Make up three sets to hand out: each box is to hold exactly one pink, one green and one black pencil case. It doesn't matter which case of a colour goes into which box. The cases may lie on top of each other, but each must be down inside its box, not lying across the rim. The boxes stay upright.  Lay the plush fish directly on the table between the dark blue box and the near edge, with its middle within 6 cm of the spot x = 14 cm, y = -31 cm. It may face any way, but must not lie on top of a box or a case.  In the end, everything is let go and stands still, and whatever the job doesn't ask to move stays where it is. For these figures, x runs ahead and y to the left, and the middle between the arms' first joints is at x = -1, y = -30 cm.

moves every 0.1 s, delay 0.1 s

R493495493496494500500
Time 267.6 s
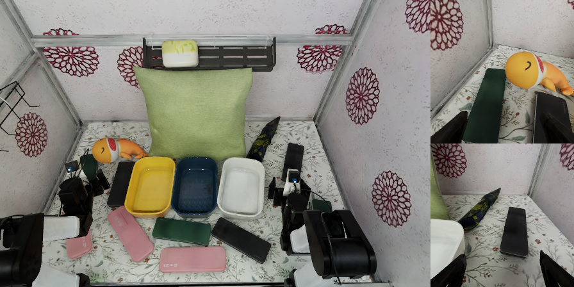C550 R566690364515522597599492487087 L385689368467534588593499536086

R487489487492489499500
R479488478488484498500
R473498472484481497500
R469517468476479497500
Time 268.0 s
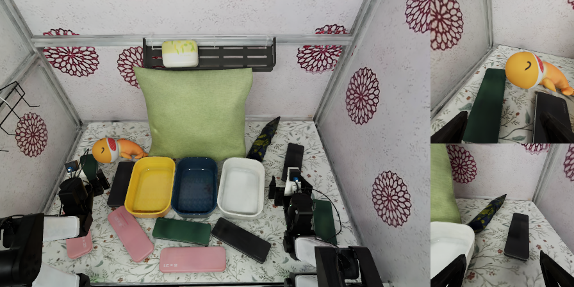C550 R562680359504521598600491498087 L385689368467534588593499536086

R467525465473478496500
R465524464473477496500 L496504505495501498500
R465522462474477495500 L492507510489501496500
R464520461475476495500 L488510514484502494500
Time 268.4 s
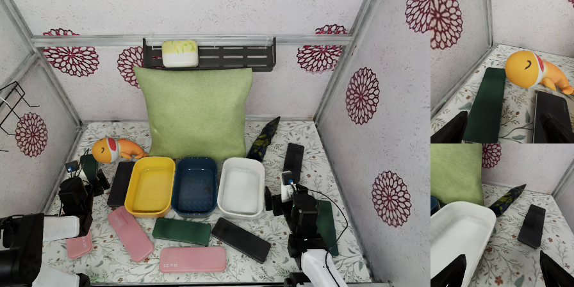C550 R553682351486540591597488520087 L384690369468537587594499535086

R464517459476476495500 L487513515482502493500
R465514458478477494500 L489521512478503492500
R465510458479477494500 L491528509475504492500
R466509458480477493500 L492528507475504492500
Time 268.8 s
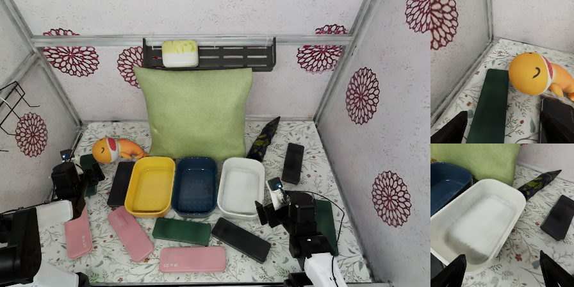C550 R544685342472556578591489541087 L379689376470548583594498535086

R469507458481478493500 L492526506475504493500
R470509458481479492500 L492525504476504494500
R472511458482479492500 L493523503478504494500
R476516462483481492500 L493521500480504495500
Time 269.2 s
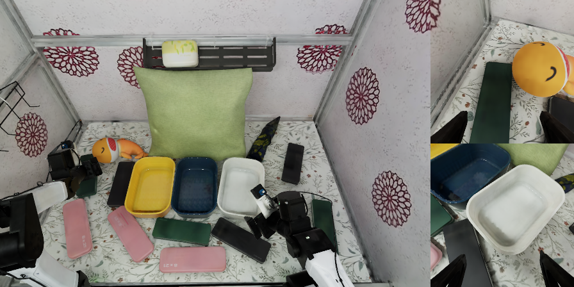C550 R531686329458571557575492565087 L375694381477567571595498532086

R481519467485484492500 L494519499481504495500
R486519474488487493500 L495517498483503496500
R490517481491488493500 L496515499485503497500
R494514488494491494500 L496514498486503497500
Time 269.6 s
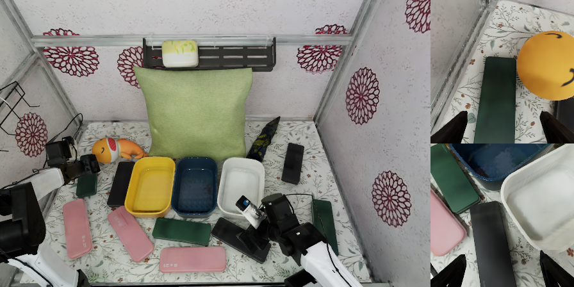C550 R525693321457581539563497577087 L373697383481576562595499530086

R496513491495491495500 L496512498487502497500
R498511494496492496500 L495510498489502498500
R498510495497493497500 L496509497490501498500
R498508495497493498500 L496509497490502498500
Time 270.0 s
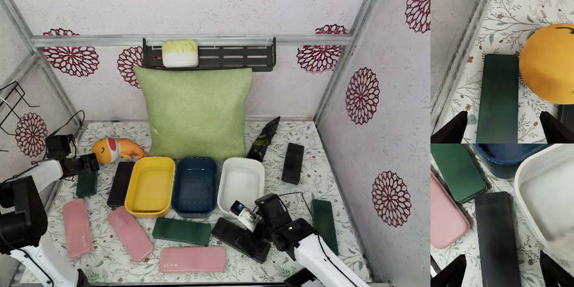C550 R525698319460586531558498581087 L372699384484582555596500529086

R497507496498494499500 L496509498491501498500
R497508496497494499500 L495509499491501498500
R497508496497494499500 L495509498491501498500
R498508496497494499500 L495508499491502498500
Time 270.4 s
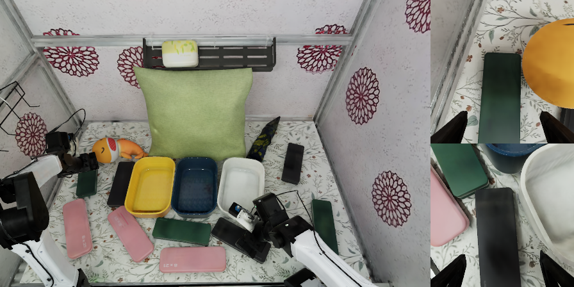C550 R524701319461588527554499584087 L371700386485585550596500528086

R498508496497494500500 L495508498491502498500
R498505496498495500500 L497507497492501498500
R498503496499496501500 L499507495494501498500
R499501496 L499506494495501499500
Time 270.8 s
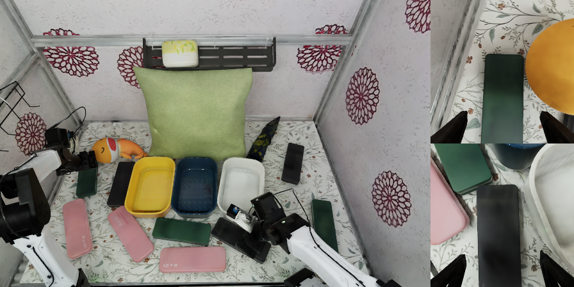C550 R524702319461589524551499586087 L370701386486587547596501527086

R499501495 L499505495496501499500
R499501495 L499505496496500499500
R500502495 L498505497497500499500
R500501495 L498504498
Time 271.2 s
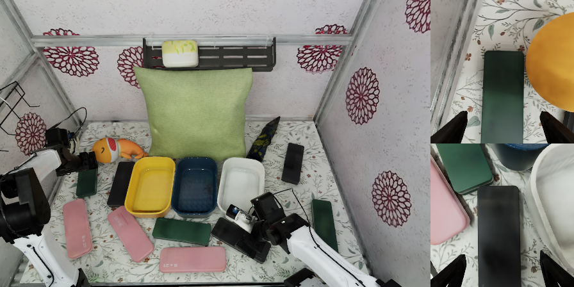C550 R524703318460589524550499587087 L370702386487588545596501526086

R500501496 L499502498
R500500498
hold
hold
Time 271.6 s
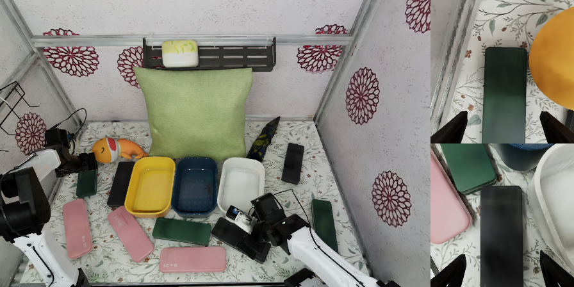C550 R523703318459588523549500587087 L370702385487589543596501527086

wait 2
R501509499 L500508501
R501517499 L500516501501502500500
R500520500 L500521501
R498518504 L501524499
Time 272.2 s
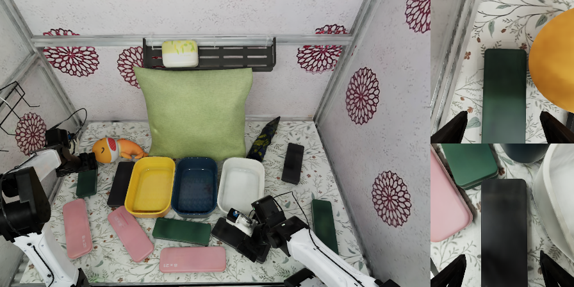C550 R524706316460589521549502587087 L370704386488589544597501526086

R496512507 L500522498
R496510508503500501500 L500518499
R496508508 L500515499
R496507507 L500514498
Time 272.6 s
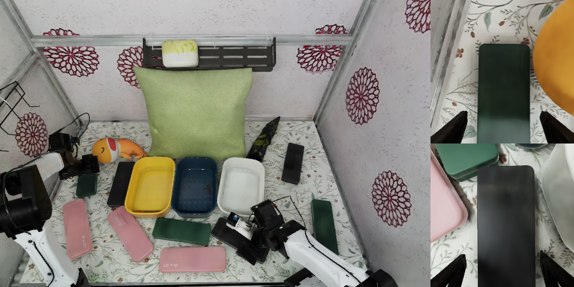C550 R525712316460590520549502587087 L370709386488589544597500525086

R497507506 L500514497
R497506505 L500515497
R497507505 L500515496
R497507505 L500515496
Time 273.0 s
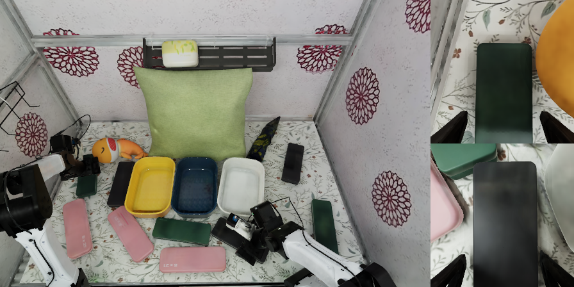C550 R524714316460589521549502587087 L370711386488589545597500525086

R498505505 L500512496
R498502505 L500510496
R498500504 L501508496
R498501503 L501508495
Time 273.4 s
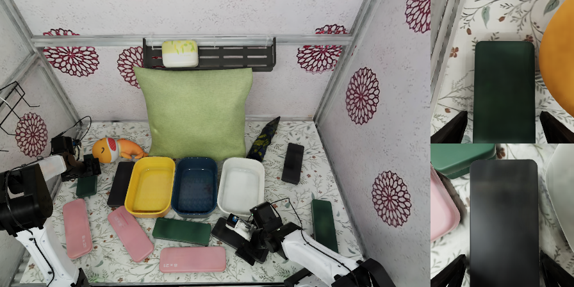C550 R524715317460589521549501587087 L370712387488588545597501525086

R498501503 L501508495
R499501502 L501508495
L500506496
L500503498
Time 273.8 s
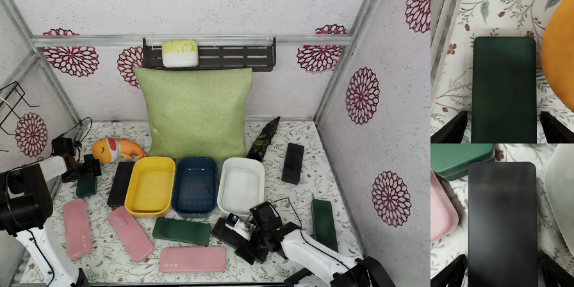C550 R524715317459589522549501587087 L370714385488589544597500525086

hold
hold
hold
hold
